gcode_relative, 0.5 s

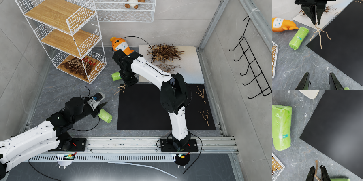R 332 -17 131, 19 7 -98, -83 -52 -20, 8. L 204 111 141, 67 -62 -41, -73 -64 -24, 32. Camera -173 -47 891, 51 -2 -86, 0 -100 3

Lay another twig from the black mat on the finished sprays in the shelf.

T1 G91 G1 X-0.1 Y-0.5 Z0.0 A0.0 B0.0 C0.0 S0.0
T2 G91 G1 X0.9 Y0.7 Z0.3 A0.5 B0.6 C0.3 S33.1
